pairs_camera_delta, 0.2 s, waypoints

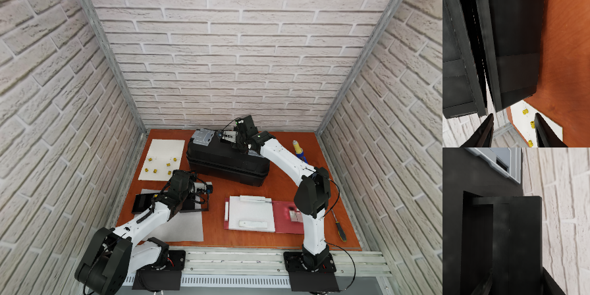R 67 -55 909, -28 -15 95, 16 -98 -11, 43. L -130 134 873, 21 -31 93, -14 93 35, 43. Camera 895, 1 -63 -78

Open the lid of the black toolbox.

R: position x=+1 y=-2 z=-9 rotation rx=-5.6 ry=-1.7 rz=+1.1 grip=-43 | L: grip=+1
